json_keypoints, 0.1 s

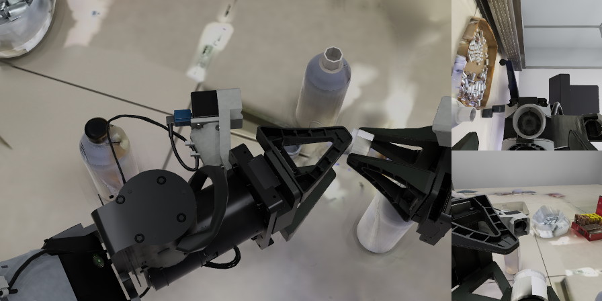R 238 -126 233, 41 91 -1, 91 -41 -2, 26. L 229 -93 233, 51 -86 -3, 3 -2 100, 73. Camera -4 -2 751, 42 1 -91, 1 -100 0
{"right": {"points": [189.2, -235.7, 234.7, 217.0, -116.7, 233.6, 259.0, -135.4, 232.7]}, "left": {"points": [167.3, 9.6, 237.0, 230.1, -94.3, 279.4, 227.7, -92.3, 186.9]}}

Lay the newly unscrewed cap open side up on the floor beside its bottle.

{"right": {"points": [189.3, -235.8, 234.6, 228.9, -122.1, 233.2, 247.2, -130.3, 232.8]}, "left": {"points": [175.9, -5.7, 239.0, 238.3, -109.2, 281.0, 236.8, -108.1, 192.4]}}
